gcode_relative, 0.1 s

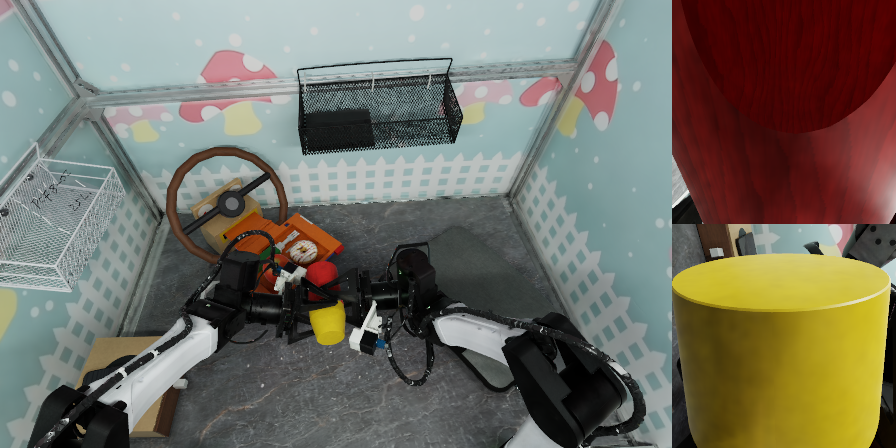R 296 24 203, 0 100 -10, 11 10 99, 70. L 266 33 205, -3 -96 -28, 13 -28 95, 90. Camera -50 1 861, 64 0 -77, -4 -100 -3

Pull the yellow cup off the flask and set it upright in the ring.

T1 G91 G1 X0.0 Y0.0 Z0.0 A0.0 B0.1 C-0.1 S27.8
T2 G91 G1 X0.0 Y0.0 Z0.0 A0.0 B0.0 C0.0 S91.6
